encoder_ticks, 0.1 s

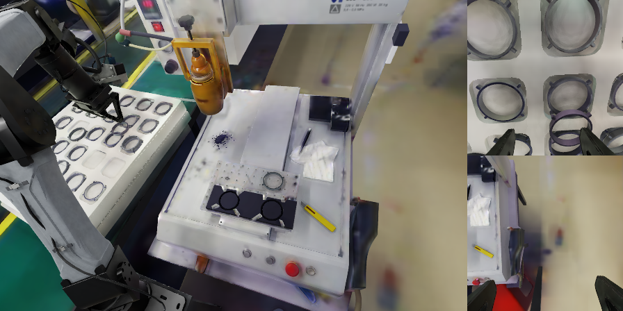R joints -12 76 97 -83 -6 -12, 274 -294 320, 48 0 -88, 2 -100 0, 92. L joints 37 124 118 -84 5 44, 345 492 146, 6 -6 -100, -12 -99 5, 60. Camera 58 -17 522, 51 31 -80, 32 -93 -15
1909,2912,3156,1100,1980,1913,92,2467,3453,3394,1096,2104,2547,60

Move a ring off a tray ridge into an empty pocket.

1909,2912,3156,1100,1980,1913,92,2443,3413,3360,1094,2065,2506,61
